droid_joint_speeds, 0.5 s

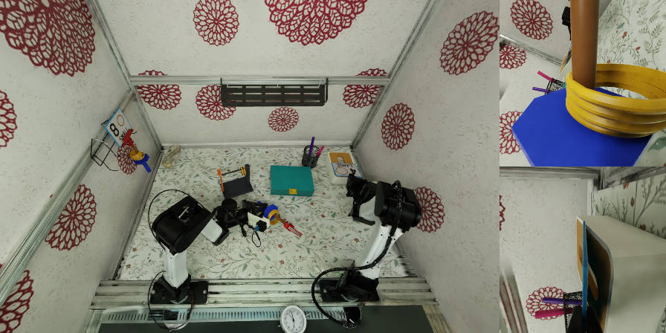R joints -23 121 41 65 -17 86, 469 -444 82, 98 -9 -20, -20 2 -98, 2. L joints -37 109 28 67 27 68, 292 -13 106, 42 -89 -19, -49 -5 -87, 19. Camera -127 54 885, 64 -1 -77, -1 -100 0

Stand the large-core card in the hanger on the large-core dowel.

[0.00, -0.19, 0.01, -0.21, 0.00, 0.00, 1.00, 0.00, 0.00, 0.00, 0.00, 0.00, 0.00, 1.00]
